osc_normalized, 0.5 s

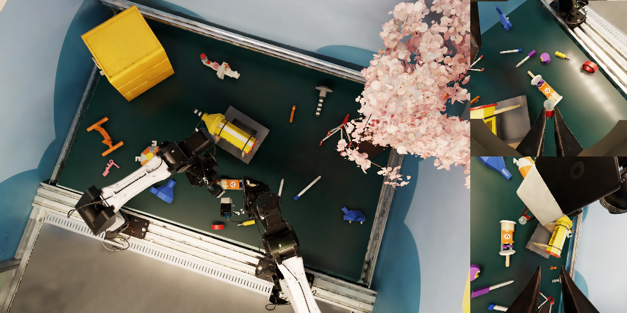R 252 -79 228, 52 59 -62, 64 21 74, 29. L 239 16 149, -17 -63 -76, -85 48 -20, 14. Camera 173 -67 1404, 12 4 -99, 30 -95 0

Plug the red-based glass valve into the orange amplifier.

[-0.091, 0.087, -0.190, -0.060, -0.408, 0.354, 0.36, 0.086, -0.007, 0.086, -0.156, -0.085, -0.125, 1.00]
